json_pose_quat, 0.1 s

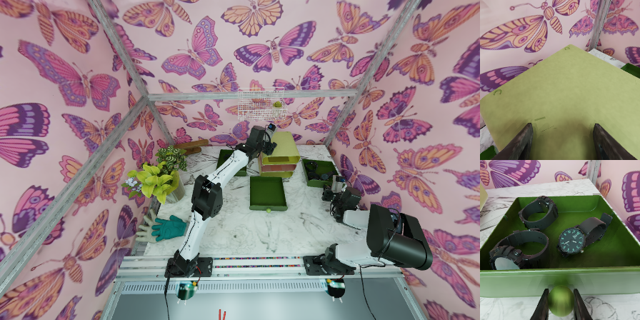R 351 -411 62, 88 -11 -46, -15 -99 -4, 23. L 532 -98 238, 64 -63 -43, -71 -71 0, 61. Camera -47 69 797, 64 0 -77, -1 -100 -2
{"right": {"position": [0.351, -0.411, 0.062], "rotation": [0.021, 0.850, -0.074, 0.521], "gripper": 0.023}, "left": {"position": [0.532, -0.098, 0.238], "rotation": [0.201, 0.783, -0.324, 0.492], "gripper": 0.061}}

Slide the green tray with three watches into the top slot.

{"right": {"position": [0.327, -0.402, 0.096], "rotation": [0.041, 0.839, -0.093, 0.535], "gripper": 0.000}, "left": {"position": [0.532, -0.097, 0.223], "rotation": [0.199, 0.793, -0.325, 0.475], "gripper": 0.060}}
